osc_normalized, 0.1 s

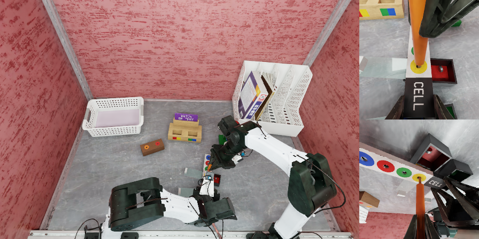R 259 -78 117, -15 47 -87, -95 -32 -1, 12. L 203 -59 42, 80 -15 -57, -18 -98 1, 38. Camera -128 71 884, 64 -2 -77, 0 -100 2

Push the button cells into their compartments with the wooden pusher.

[0.000, 0.000, 0.000, 0.000, 0.000, 0.000, 1.00, 0.000, 0.000, 0.000, 0.000, 0.000, 0.000, 1.00]
